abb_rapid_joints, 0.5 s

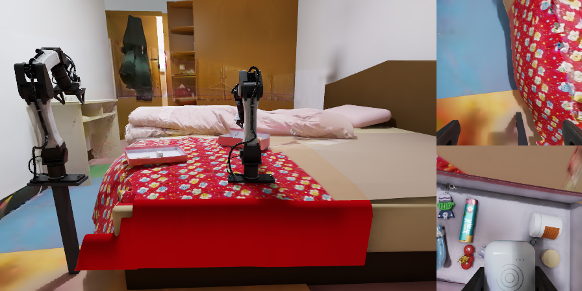R joints 1 99 79 -40 14 19, 434 -446 144, 51 -24 -83, -39 -92 3, 44. L joints 13 78 99 -84 6 12, 275 455 307, 47 0 -88, -2 -100 -1, 94. Camera -961 -251 404, 97 -2 -26, -2 -100 0
T_ROB_R: MoveAbsJ [0.6,98.7,79.5,-39.7,14.0,19.3], vmax, fine, tool0;
T_ROB_R: g_MoveTo 43.8;
T_ROB_L: MoveAbsJ [12.5,77.5,99.2,-84.5,5.6,12.3], vmax, fine, tool0;
T_ROB_L: g_MoveTo 94.0;

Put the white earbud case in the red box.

T_ROB_R: MoveAbsJ [-2.2,116.7,89.0,-35.4,14.4,24.9], vmax, fine, tool0;
T_ROB_R: g_MoveTo 37.8;
